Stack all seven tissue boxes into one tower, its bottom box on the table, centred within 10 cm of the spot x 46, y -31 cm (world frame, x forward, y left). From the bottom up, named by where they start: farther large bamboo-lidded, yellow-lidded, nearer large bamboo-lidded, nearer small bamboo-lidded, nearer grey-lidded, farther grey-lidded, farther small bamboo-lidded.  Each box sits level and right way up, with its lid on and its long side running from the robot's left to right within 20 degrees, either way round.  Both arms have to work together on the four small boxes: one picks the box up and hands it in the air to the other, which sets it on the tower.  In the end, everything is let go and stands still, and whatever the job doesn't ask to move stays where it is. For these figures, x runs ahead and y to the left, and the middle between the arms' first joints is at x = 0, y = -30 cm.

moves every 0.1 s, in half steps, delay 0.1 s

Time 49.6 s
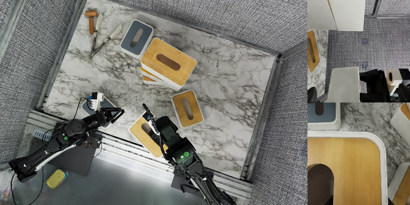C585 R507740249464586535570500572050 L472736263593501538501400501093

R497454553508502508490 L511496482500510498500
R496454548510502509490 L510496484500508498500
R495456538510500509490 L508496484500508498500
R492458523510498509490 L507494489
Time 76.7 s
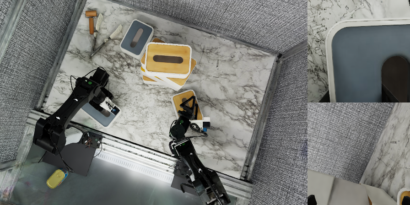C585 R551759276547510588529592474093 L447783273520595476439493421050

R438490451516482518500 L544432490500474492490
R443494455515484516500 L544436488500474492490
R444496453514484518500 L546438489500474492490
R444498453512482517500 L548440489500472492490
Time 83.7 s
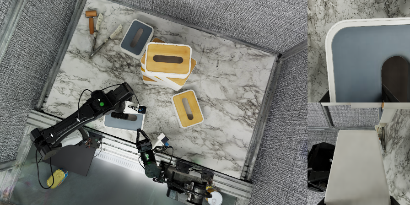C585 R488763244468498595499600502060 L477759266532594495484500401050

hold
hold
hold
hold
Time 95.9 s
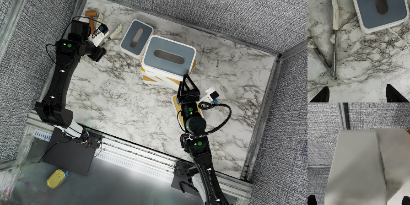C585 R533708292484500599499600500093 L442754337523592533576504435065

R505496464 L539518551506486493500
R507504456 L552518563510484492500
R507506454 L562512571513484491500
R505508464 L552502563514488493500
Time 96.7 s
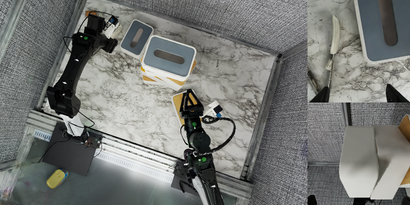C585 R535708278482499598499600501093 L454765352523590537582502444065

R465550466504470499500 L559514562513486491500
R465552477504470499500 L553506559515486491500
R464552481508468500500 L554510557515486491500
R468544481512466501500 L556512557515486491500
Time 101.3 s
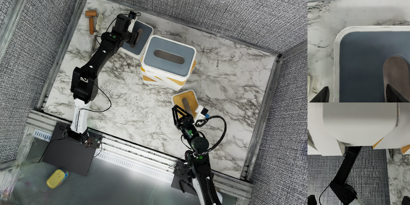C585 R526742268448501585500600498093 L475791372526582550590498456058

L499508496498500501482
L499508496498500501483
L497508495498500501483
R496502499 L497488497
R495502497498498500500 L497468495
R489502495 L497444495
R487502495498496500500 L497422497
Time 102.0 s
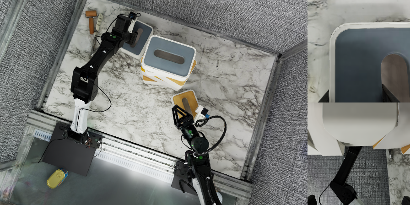C585 R526742268448502585500600498093 L475792371526583549590498456051

R485498492500494498500 L487400493500504502490
R484498492502494499500 L480382491502508500490
R482496491502494499500 L476388488504510501490
R480496489502494499500 L464378481506512500490
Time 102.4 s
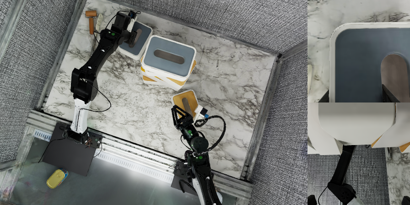C585 R526742268447502585500600497093 L474788369524587543589498454051

R482496489502494499500 L453360474511514499490
R485496492 L465358483516512494490
R486496490502494499500 L464350479518514494490
R489496493 L481374487518512492490
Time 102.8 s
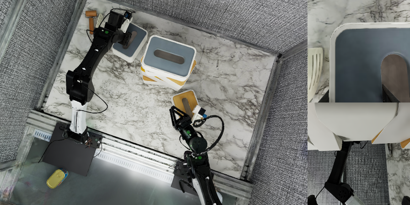C585 R524742267445502583500600497093 L467781365524589538587498451051

R486496490 L473386468514512495490
R482496489502494499500 L464388456513514497490
R479496486502492499500 L454378445513514497490
R484496490502494499500 L466380464516512494490
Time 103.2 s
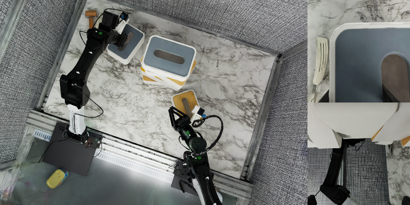C585 R522742266443503582500600497093 L463775359525590536584498446051

R483496487502494499500 L467378461518512494490
R479496486502492499500 L467388450516514494490
R475496483502490499500 L462396431511516497490
R483496487502492499500 L472402449514514495490
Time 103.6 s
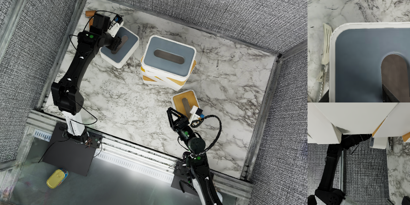C585 R520742265441502581500600497093 L457768352526590535582498442051

R481498487502492499500 L472400448516514496490
R477498486502492499500 L472404439516514496490
R473496483502490499500 L466406423513514497490
R481494487502492500500 L473412444514512495490
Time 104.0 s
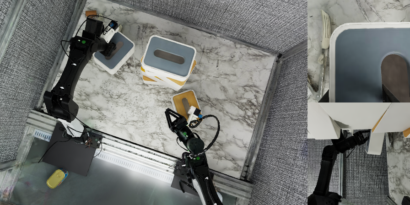C585 R518743264439503579500600497093 L452762343527590533579499438051

R481494487502492500500 L478412441516512496490
R477494484502490499500 L482418433514514495490
R470496480502488499500 L479424412511514497490
R477494484502492499500 L484424434512512495490
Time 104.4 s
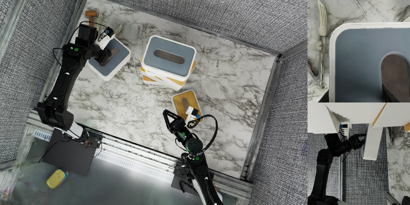C585 R516743263436503577500600497093 L449757333528590532575500434051

R477494484502492500500 L490424432514512493490
R477494484502492500500 L496430427514512493490
R474494481502490499500 L498436411512514495490
R474494481502490499500 L512432404512514493490
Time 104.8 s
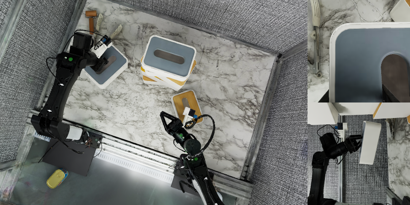C585 R512743260433503574501600497093 L446752321529590531572500431051

R476494482502490500500 L526430405513516491490
R475494483502490500500 L534436406513516491490
R477494484504490501500 L538444408511516490490
R475494483504490501500 L541450409509512490490
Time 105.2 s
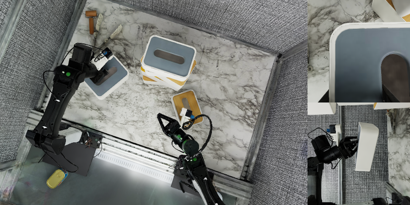C585 R509743259430503571501600497093 L450748309533589531567502425051

R477494484504490501500 L542452414509510490490
R477492484504492501500 L544454416509510488490
R477492484504492501500 L541454420509510488490
R479490484504492501500 L539456425509508488490
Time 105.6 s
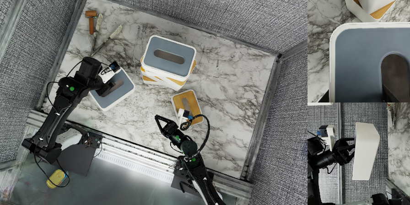C585 R506743257427503569501600497093 L458745296538588528559500419051

R481490487504492501500 L539456425509508488490
R482490489504494501500 L537460429509508488490
R480490489504492501500 L533460436510506486490
R482490489504494501500 L526460447510504486490
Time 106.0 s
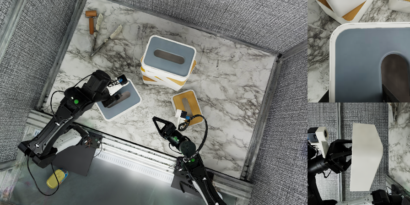C585 R504743255425503566501600496093 L466744284542588524551499414051

R486488490504494501500 L519460457510504486490
R486486490504496501500 L517460467512502486490
R487486493504496501500 L513462472512502486490
R489486493504496501500 L512462478512500486490
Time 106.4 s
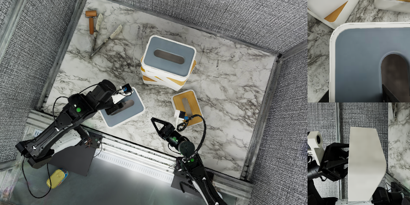C585 R503744254424504565501600496093 L470744276544587521546498411051

R491486496 L508460484512500485490
R491486496 L507458487512500485490
R489486495 L507458487510502484490
R491486496504496501500 L509458488510502484490
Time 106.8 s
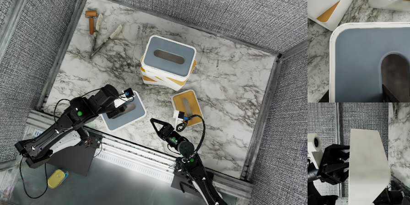C585 R502744253423504564501600496093 L472744273544587520544499410051

R491486496 L509458488510502484490
R493486496 L506458491510502484490
R492486498 L503458497510500484490
R492486498 L502458500512498485490
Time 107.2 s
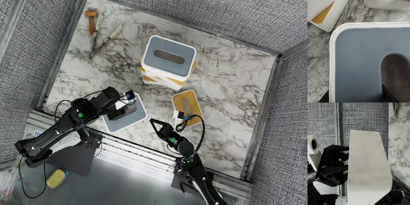C585 R502744253423504563502600496093 L473744271545587519542498409051

R493486496 L502458500512498485490
R494484499 L502458500510498484490
R496484499 L502464500510498486490
R498486500 L501476502506498491490
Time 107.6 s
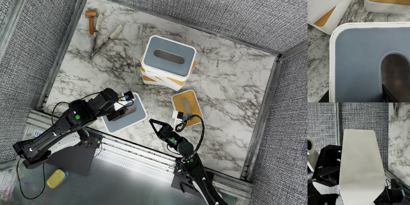C585 R501743253422504563501600496093 L473741271548585522543499409051

R498490500 L503486503
R500494500 L505492503
R500496500 L503494503
L503494503
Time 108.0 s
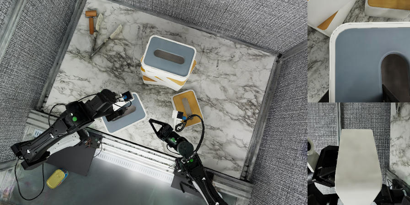C585 R501742253422503563501600497093 L473740271550583524543500410051

L503496503
hold
hold
hold
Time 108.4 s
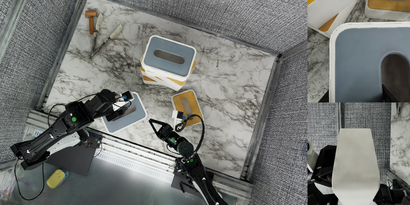C585 R501742253422502563501600497093 L473739271551583524543500410051

hold
R491498510503496503500
R483496518507494504500
R480494522509492506500
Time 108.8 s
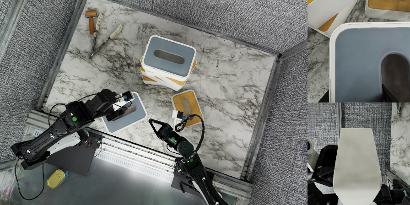C585 R500742253422502562501600498093 L473739271550583524543500410051

R481488518509494506500
R483480510509496506500
R485474511509498506500
R484482513505500503500
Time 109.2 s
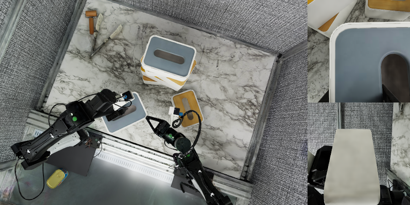C585 R497743256420500560500600499093 L473739271550583524543500410051

R484494513
R484498513
R491500512
R496500509
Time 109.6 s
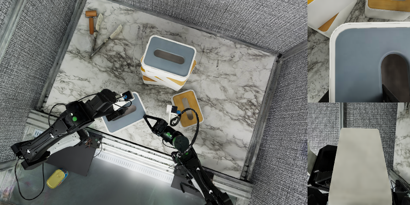C585 R495741258419499559500600500093 L473739271550583524543500410051

R498498508
R500500506
R500500506
R500502506501504502460
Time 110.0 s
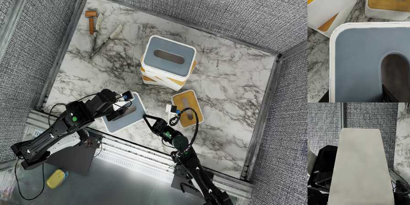C585 R494741258419499559499600501093 L473739271550583524543500410051

R500502506500502502460
R499500504500502502469
R500498500500500502485
R500498500500500502485
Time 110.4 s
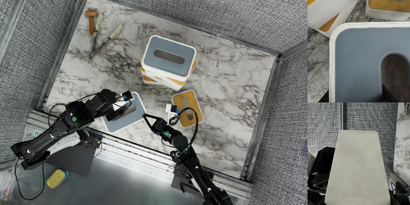C585 R494741259420499560499600501060 L473739271550583525544500410051

R500498500500500502485
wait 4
L500502498498502500516
L500502498498502500516
L500502498498502500513
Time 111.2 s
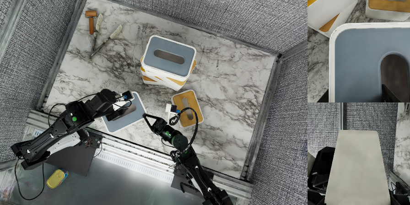C585 R494742259420499560499600501060 L474738271551582524543500410058

R500494498 L495506497
R500492498 L492506498
R500492498 L492506498
R500494498 L492506498
R500494498 L492506498
R500494498 L490498498
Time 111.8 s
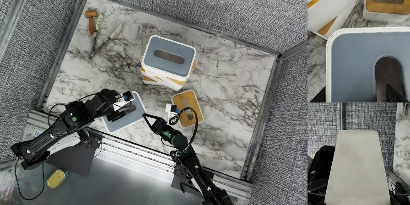C585 R494742259420500560499600500060 L474738271552582524542499409065

R500494498 L490490498
R500494498 L488478497
R500494498 L490464498
R500494498 L486454497
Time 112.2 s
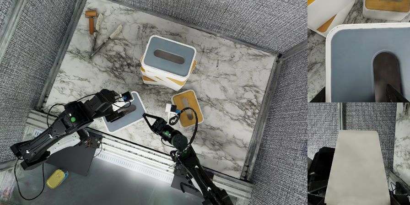C585 R494742259420499560499600500060 L473736270552583523542499409065

R500494498 L483450496
R500496498 L477442494
L471436491497498505500
R503496495 L469438509494486499500
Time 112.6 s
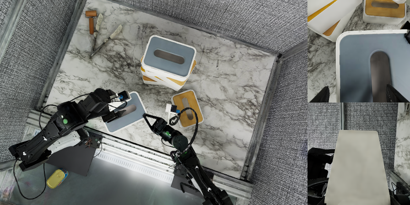C585 R494741259420499560499600501060 L471726270553581525542500409065

R505492489500500498490 L465446526492474490500
R512490478497502495490 L462470546491462485529
R516494471492502492490 L465484557492456482529
R521500466487504486490 L470494562493456480515
